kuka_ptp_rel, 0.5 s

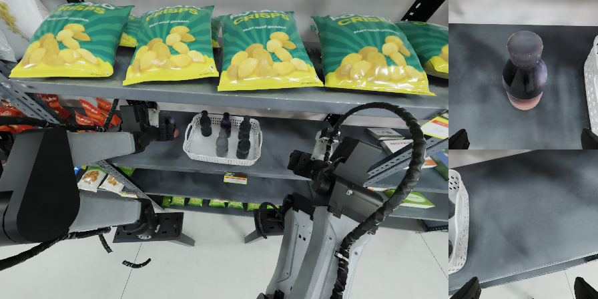R joints -34 14 29 -56 -13 -7, 158 -288 163, 74 -22 -63, -33 -94 -6, 81. L joints 4 77 30 10 6 5, 364 237 105, 80 -5 -60, -7 -100 0, 92. Camera -85 -2 561, 59 -4 -81, -4 -100 2

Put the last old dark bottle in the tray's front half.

R: GRIP(81.4)
L: PTP_REL {A1 -1.47, A2 14.75, A3 6.98, A4 8.72, A5 -1.56, A6 -1.24}
L: GRIP(92.8)
